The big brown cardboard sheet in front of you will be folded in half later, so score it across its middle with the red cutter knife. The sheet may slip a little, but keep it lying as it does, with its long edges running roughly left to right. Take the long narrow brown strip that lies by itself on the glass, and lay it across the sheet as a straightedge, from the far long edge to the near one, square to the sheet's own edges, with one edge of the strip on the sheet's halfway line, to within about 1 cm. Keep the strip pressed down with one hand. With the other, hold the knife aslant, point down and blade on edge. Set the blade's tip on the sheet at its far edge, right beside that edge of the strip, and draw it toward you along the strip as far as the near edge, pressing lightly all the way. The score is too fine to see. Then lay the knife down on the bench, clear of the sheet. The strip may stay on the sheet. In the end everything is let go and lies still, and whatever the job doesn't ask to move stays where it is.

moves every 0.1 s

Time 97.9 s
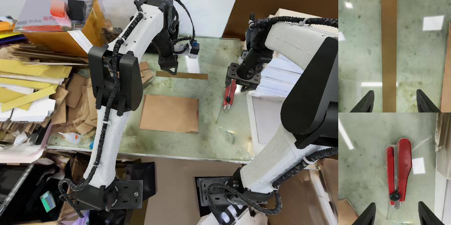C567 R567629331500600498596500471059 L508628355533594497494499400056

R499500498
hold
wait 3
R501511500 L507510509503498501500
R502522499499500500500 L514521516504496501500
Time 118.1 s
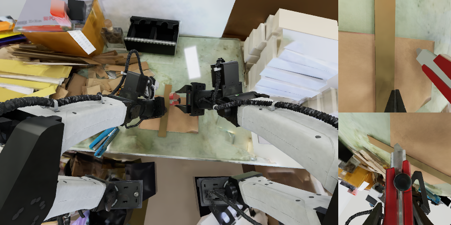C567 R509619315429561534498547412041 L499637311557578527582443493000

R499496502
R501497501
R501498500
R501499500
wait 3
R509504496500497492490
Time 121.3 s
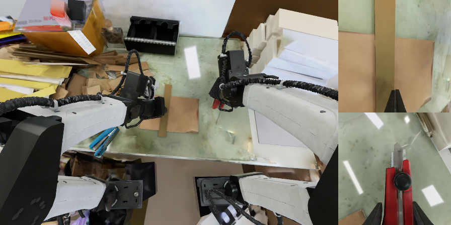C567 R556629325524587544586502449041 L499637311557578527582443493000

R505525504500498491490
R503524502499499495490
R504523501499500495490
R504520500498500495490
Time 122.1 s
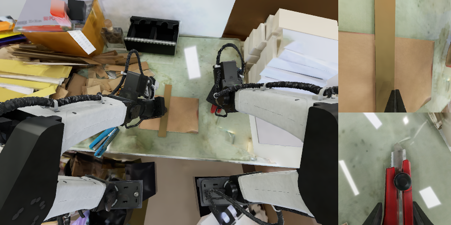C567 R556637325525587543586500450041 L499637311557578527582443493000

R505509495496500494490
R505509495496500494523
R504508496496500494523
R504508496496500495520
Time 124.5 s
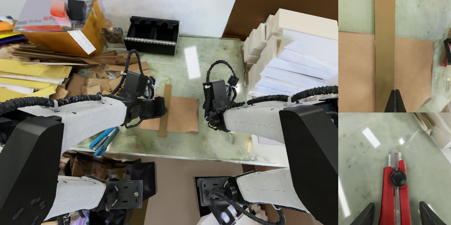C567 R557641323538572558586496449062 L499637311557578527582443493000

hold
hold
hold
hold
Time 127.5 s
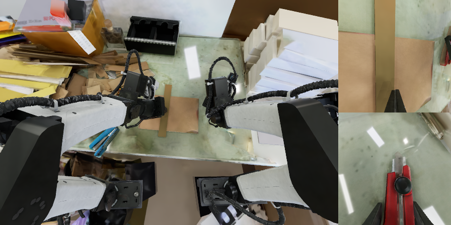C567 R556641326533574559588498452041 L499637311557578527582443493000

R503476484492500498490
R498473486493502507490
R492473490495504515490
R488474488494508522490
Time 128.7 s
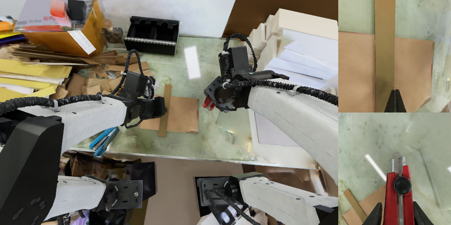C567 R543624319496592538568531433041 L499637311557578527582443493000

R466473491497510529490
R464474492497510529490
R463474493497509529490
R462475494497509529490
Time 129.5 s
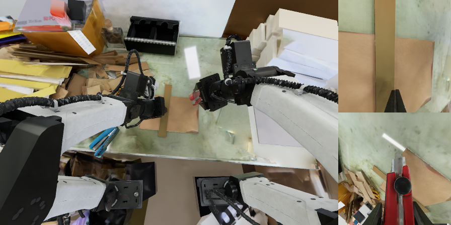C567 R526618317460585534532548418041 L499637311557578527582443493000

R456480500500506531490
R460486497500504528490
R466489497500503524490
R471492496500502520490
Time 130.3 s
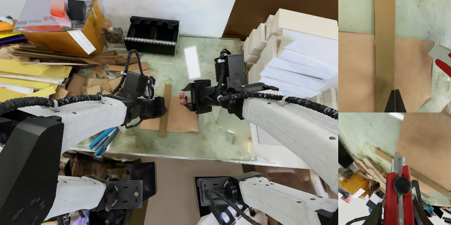C567 R515619316439571535507550413041 L499637311557578527582443493000

R481495497499500513490
R481496497499500514490
R480496497499499514490
R482494496500499512490
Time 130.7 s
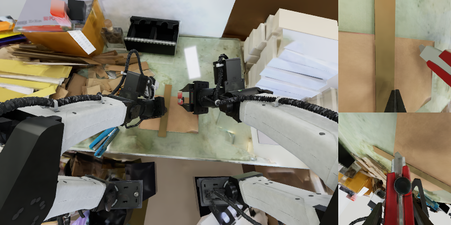C567 R512621317434566536500548412041 L499637311557578527582443493000

R485492497501498509490
R487491496502497507490
R489492496502497506490
R490493495501497505490
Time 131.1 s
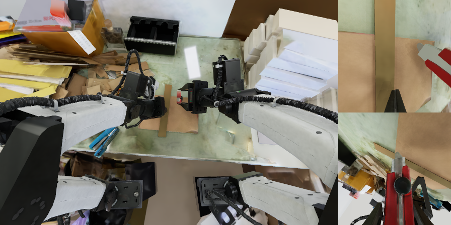C567 R511620317432564536498548412041 L499637311557578527582443493000

R490494494501497505490
R492495494501497504490
R495495496501498503490
R497494499
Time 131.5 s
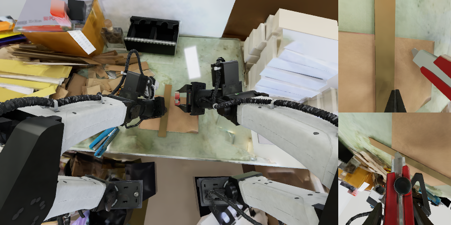C567 R509620316429562534498547412041 L499637311557578527582443493000

R499495501
R500495501
R500496501
R500497500
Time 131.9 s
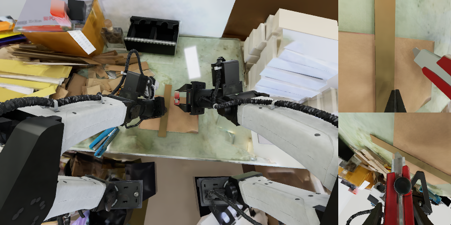C567 R509619316429561535498548412041 L499637311557578527582443493000

hold
hold
hold
hold
R498501505502500500490 L499504503502501500500
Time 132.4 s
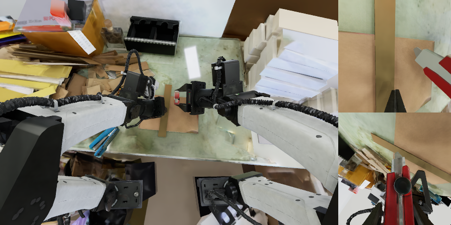C567 R509618316428560535498549413041 L499637311557578527582443493000

R495502510504500502490 L498507505504502499500
R494505512504499502490 L497510504503501499500
R494511511 L497514501501501500500
R494515508499499502490 L494522490495500503500
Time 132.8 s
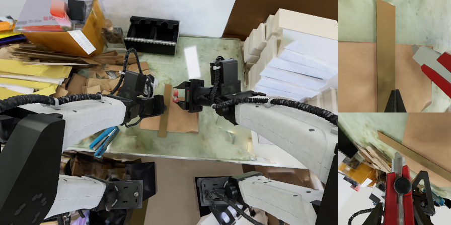C567 R507619319427558537498553415041 L498637313557577530581443492000

R494515507 L491527483491500505500
R497515504 L490527481491500506500
R499517501 L489528481491500506500
R499517498 L489527481491500506500
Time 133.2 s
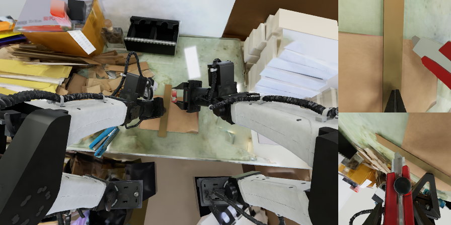C567 R506621319427557537498553415041 L497640312555578528583444494000

R499516496 L490526481491500506500
R500516493 L491523483492500505500
R501516491 L491522483492500505500
R502517485497499500490 L491522483492500505500
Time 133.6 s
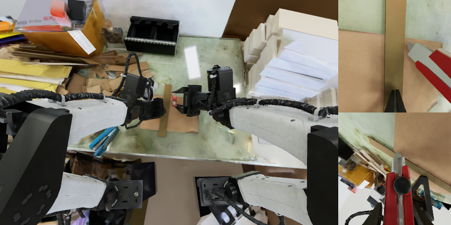C567 R506624317426556537498553415041 L497640312555579528583444495000

R502517479497498499490 L491522483492500505500
R502518472494497499490 L491522483492500505500
R502519466491497498490 L491522483492500505500
R502519464490497498490 L492522483492500504500
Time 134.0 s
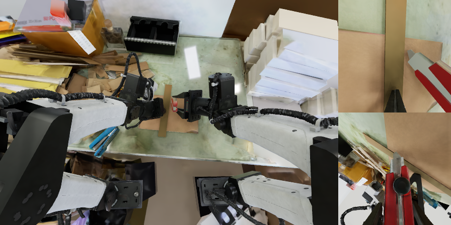C567 R507625313425554538498556417041 L497640312555579528582444495000

R502519462489497498490 L492521483493500504500
R502519462489497497490 L492521484493500504500
R502519461488497497490 L492521484492500505500
R502519461487497497490 L492521483492500505500
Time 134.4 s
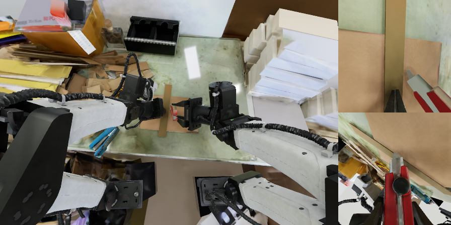C567 R506625305424554536501556417041 L497640312556578528582443494000

R503519462487497497490 L492521483492500505500
R504519462486498497490 L492521483492500505500
R504519461486498497490 L492521483492500505500
R504520461486498497490 L492521483492500505500
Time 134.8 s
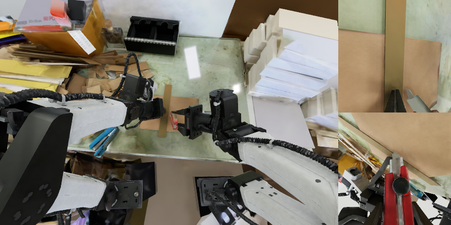C567 R506625298423555533504555417041 L497640312556578528582443494000

R504520461486498496490 L492521483492500505500
R505520462486498496490 L492521483492500505500
R506521461485498496490 L492521483492500505500
R507521462485499495490 L492521484492500505500
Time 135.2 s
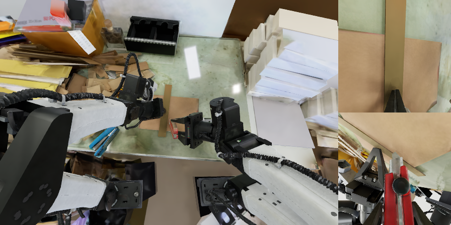C567 R506625290422555529506554416041 L497640312556578528582443494000

R507522461485499495490 L492521483492500505500
R507522461485499494490 L492521483492500506500
R508523463485500494490 L492521483492500506500
R508518469485502493490 L492521483492500506500
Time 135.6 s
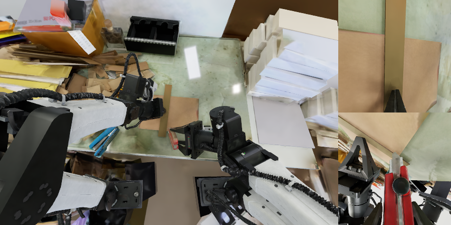C567 R505624282420555525509552415041 L497640312557578528582443494000

R509513474484504492490 L491521484493500506500
R508504479485503491490 L491521484493500506500
R508493486488502492490 L491521484492500506500
R513490496495499487490 L492521483492500506500
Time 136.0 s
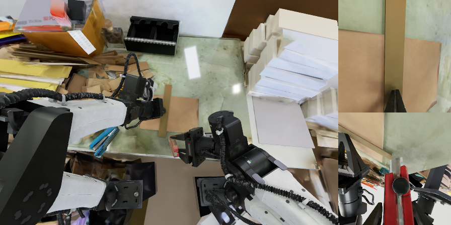C567 R505623276422559519512544411041 L497640312557578528582443494000

R519490503503495482490 L492521483492500506500
R527494507507492476490 L494516487494501504500
R535497509507491472490 L496512490496501503500
R538499513507493472490 L499506492497502502500
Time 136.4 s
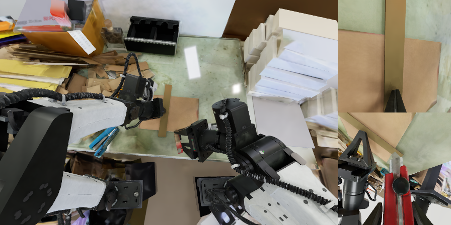C567 R510617280430569520525550417041 L497640312557578528582443494000

R538499515507493473490 L501500494499502500500
R537501516507494474490 L501495494
R537500517507494474490 L501490494
R538501519507494474490 L499483491497502502500
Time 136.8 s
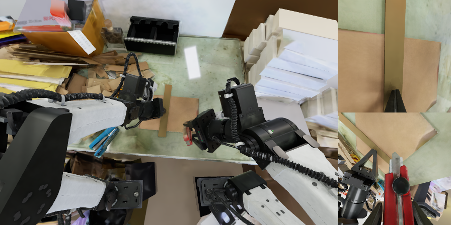C567 R518615286444580524539550423041 L497640311556578527582443495000

R539501519507494474490 L498476490496502502500
R542503521508494472490 L495464489496503502540
R544503522508494470490 L493453493498504500540
R546504524509494469490 L487448495501505499535
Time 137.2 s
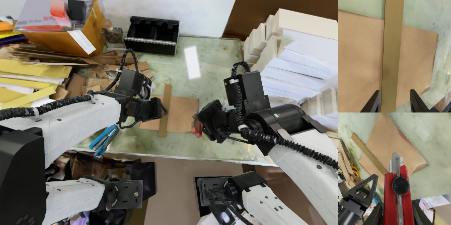C567 R527615293460587530554548431041 L494633307554582521584446498042

R547503526509495469490 L481448494502506497511
R537503518506496476490 L488462493501506497505
R535501520506496477490 L493463501504504496500
R535500523508496476490 L495459510508502495500
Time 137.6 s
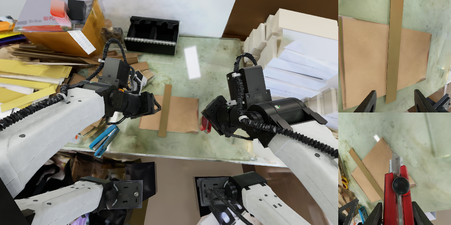C567 R535617297476591534567541438041 L488625307553582521585447498049

R533499524508498478490 L496458515510501494500
R535498528510498477490 L498454514510501495500
R539499532511497474490 L502455507507503495500
R543501535512497471490 L504463503505503495500
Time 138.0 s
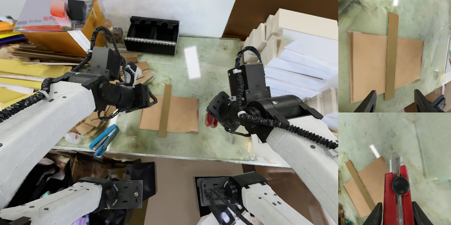C567 R542617304490590541576534445041 L485617310553581526584446497049

R544503535512497470490 L504470502505503495500
R536503526509498476490 L505478500504503496500
R532512516504500480490 L506479501505503496500
R528518509501501483490 L506479503506503495500
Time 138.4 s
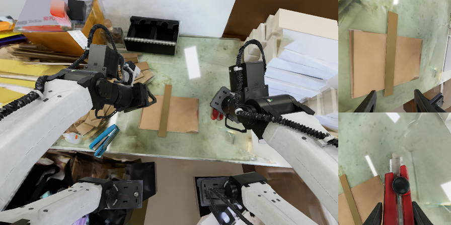C567 R548619310502587550583526451041 L485615309553581524584446498049

R527521505499502485490 L506478505506503495500
R526518506500501485490 L506480505506502496500
R525512509502501485490 L504487504504502497500
R524509510503501485490 L502495501
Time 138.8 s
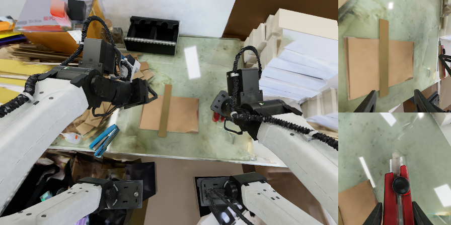C567 R551624311508586550586519453041 L486610310557578527582443493049

R523508509503501485490
R523508508502502486490
R523508508502502486490
R522508507502502487490
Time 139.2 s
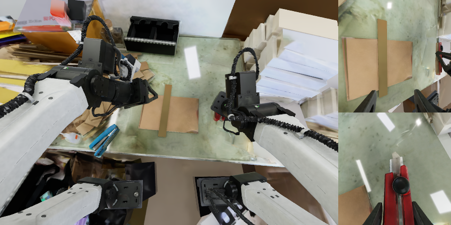C567 R553626313513583554588515456041 L487610310557577527581443492049

R521507505501503488490
R519504504500503490490
R518503503500504491490 L500502500
R517503502499504492490 L500502500
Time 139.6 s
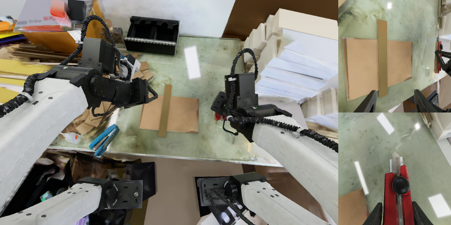C567 R554626314515582555589513457041 L486610310557577527581443492049

R517503501499504492490
R516504500498504493490 L500502500
R514503499499504494490
R509501499499503496490
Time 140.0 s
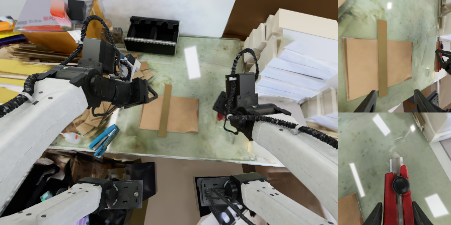C567 R557627314520582554589508454041 L486610310557577527581443492049

R505500500
R502501500
hold
hold
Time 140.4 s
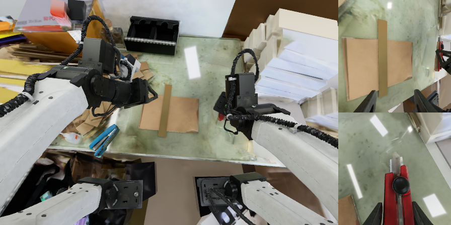C567 R558627314522582553588506453041 L486610310557577527581443492049

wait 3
R502500513507501496490
R505502524515502492490
R505510523515502489490
R503515517514502488490
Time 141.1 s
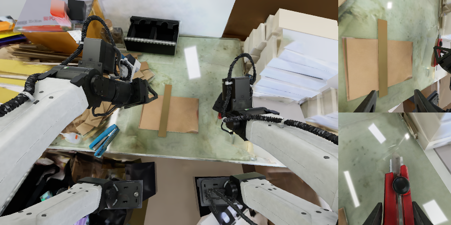C567 R560632318530576558587503451041 L486610310557577527581443492049

R496516509508499493490
R492517503504497497490
R493514500501497499490
R494514498499497500490
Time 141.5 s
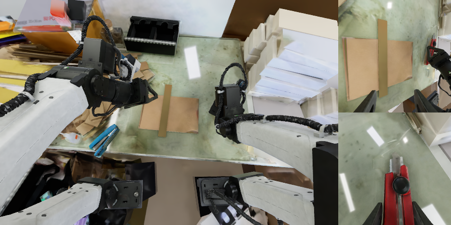C567 R560638318532574559588500452041 L486610310557577527581443492049

R495510496498498500490
R496508495498498499490
R496505495498498500531
R496505495498498500531
